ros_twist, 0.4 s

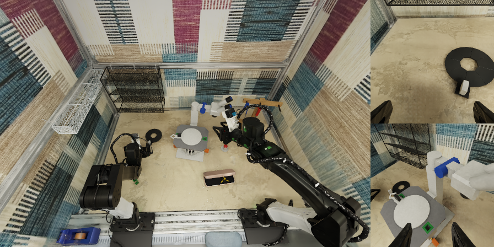R 338 -108 304, 76 54 -36, 55 -83 -7, 47. L 383 330 82, 87 16 -46, 13 -99 -9, 93. Camera -112 56 884, 63 -1 -77, -3 -100 -1

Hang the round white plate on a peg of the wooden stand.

right_twist: {linear: {x: -0.007, y: 0.129, z: -0.065}, angular: {x: -0.10, y: 0.25, z: -0.32}}
right_gripper: {position: 0.041}
left_twist: {linear: {x: 0.000, y: 0.000, z: 0.000}, angular: {x: 0.00, y: 0.00, z: 0.00}}
left_gripper: {position: 0.093}
